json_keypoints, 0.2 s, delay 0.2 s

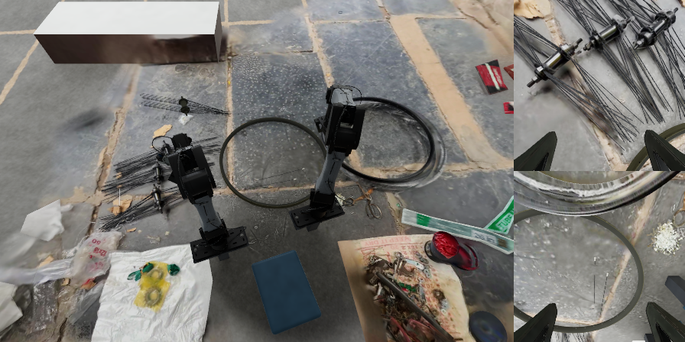R 281 -357 238, -2 1 -100, -100 -1 2, 92. L 344 280 172, 35 30 -89, 79 -61 10, 90. Camera -344 167 1143, 52 -17 -84, -32 -95 0
{"right": {"points": [283.0, -358.7, 357.7, 336.3, -356.4, 236.7, 224.8, -357.4, 238.9]}, "left": {"points": [302.0, 244.4, 278.9, 386.9, 246.8, 177.8, 300.2, 313.8, 166.6]}}

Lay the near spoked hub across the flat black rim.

{"right": {"points": [281.8, -358.6, 358.6, 336.3, -357.5, 237.9, 224.2, -358.4, 239.3]}, "left": {"points": [305.4, 314.0, 261.3, 372.5, 348.9, 153.0, 265.6, 377.6, 152.5]}}
